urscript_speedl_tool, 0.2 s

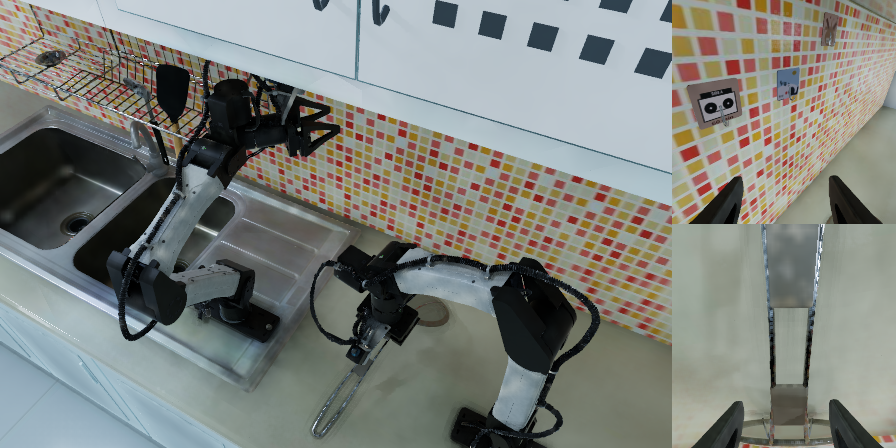R 106 913 534, 10 99 13, -79 0 62, 59. L -13 573 780, 96 1 28, 29 -2 -96, 61. Camera 994, 0 74 67, 100 0 0

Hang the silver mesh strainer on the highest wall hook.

speedl(in_tool([-0.003, -0.002, 0.013, 0.06, -0.01, 0.00]), a=5) # right
rq_move(92) # right
speedl(in_tool([0.000, 0.000, 0.000, 0.00, 0.00, 0.00]), a=5) # left
rq_move(90) # left
